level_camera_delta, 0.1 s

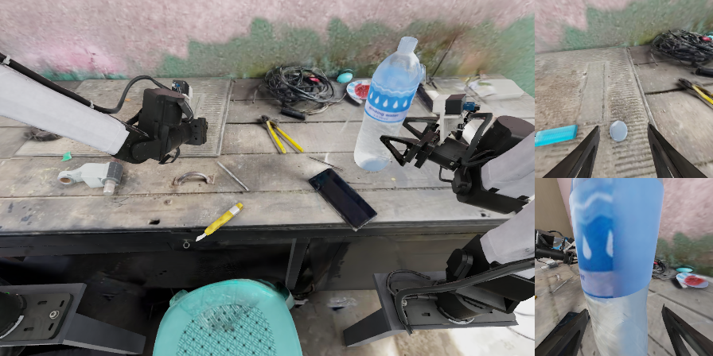R 300 353 441, -70 3 71, 72 3 70, 91. L -200 415 539, 12 45 89, 99 1 -13, 58. Camera 483, 0 77 64, 100 -1 0

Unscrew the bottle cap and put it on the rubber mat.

R508495484502499497501 L492472486501497499500
